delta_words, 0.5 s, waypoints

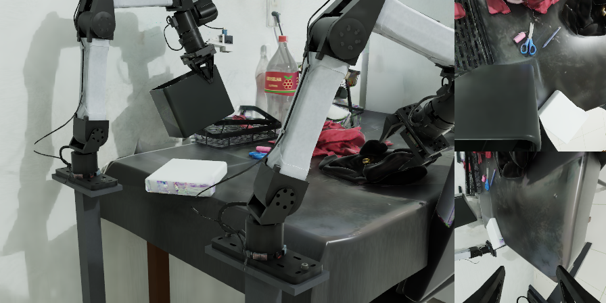R 328 255 1028, -38 69 62, 48 72 -50, 65. L -51 166 1514, 39 92 4, 46 -15 -88, 4. Camera 401, 0 24 97, 100 0 0

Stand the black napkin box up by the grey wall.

R right 0 tipaway 0 close 1 L left 27 down 38 away 32 tipnear 5 ccw 3 tipleft 9 close 4
